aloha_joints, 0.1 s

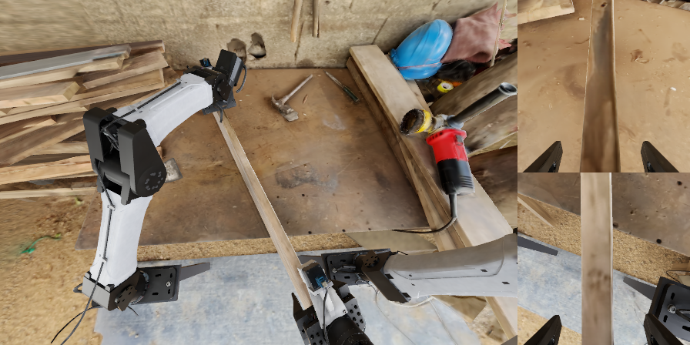R joints 123 75 50 -73 29 104, -25 -122 121, 47 18 -87, 36 -93 0, 71. L joints -28 142 129 -46 -34 -39, 567 111 114, 64 28 -71, 36 -93 -4, 70. Camera 57 -3 563, 43 -5 -90, -7 -100 3
[-0.496, 2.487, 2.255, -0.795, -0.587, -0.686, 0.74, 2.149, 1.308, 0.879, -1.268, 0.512, 1.811, 0.75]

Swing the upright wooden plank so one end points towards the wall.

[-0.530, 2.337, 2.166, -0.818, -0.637, -0.695, 0.75, 2.140, 1.296, 1.042, -1.422, 0.537, 1.794, 0.75]
